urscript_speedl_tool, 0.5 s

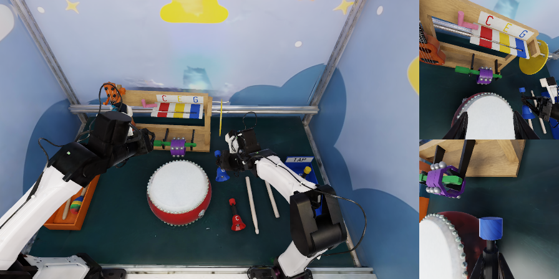R 48 752 508, -55 72 42, 83 52 19, 15. L -191 550 457, 24 58 78, 93 -36 -2, 52. Camera 893, 1 77 64, 100 -1 0

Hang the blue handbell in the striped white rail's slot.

speedl(in_tool([0.041, -0.101, -0.012, 0.30, 0.22, -0.31]), a=5) # right
rq_move(255) # right
speedl(in_tool([0.000, 0.003, 0.001, 0.00, -0.01, 0.00]), a=5) # left
rq_move(117) # left
